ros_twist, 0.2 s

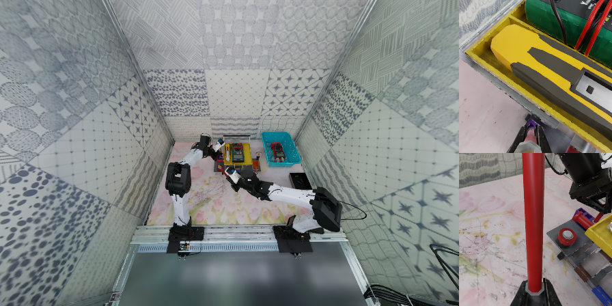R 266 59 177, 53 71 -46, 82 -56 9, 14. L 501 117 130, 42 -61 -67, -82 -57 0, 10. Camera -113 57 887, 63 -1 -77, -1 -100 0

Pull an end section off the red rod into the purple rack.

right_twist: {linear: {x: 0.000, y: 0.000, z: 0.000}, angular: {x: 0.00, y: 0.00, z: 0.00}}
right_gripper: {position: 0.000}
left_twist: {linear: {x: 0.000, y: -0.002, z: -0.011}, angular: {x: 0.00, y: 0.00, z: 0.00}}
left_gripper: {position: 0.000}
